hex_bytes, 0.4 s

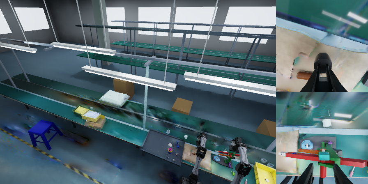R 1180 1494 969, 14 93 34, 93 -1 -37, 40. L 874 1657 1141, 4 99 15, 99 -3 -12, 23. Camera 1754, 0 54 84, 100 0 0

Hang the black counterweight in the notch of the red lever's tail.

8008008008008008008E07CD9BD74D799850AEBFFF
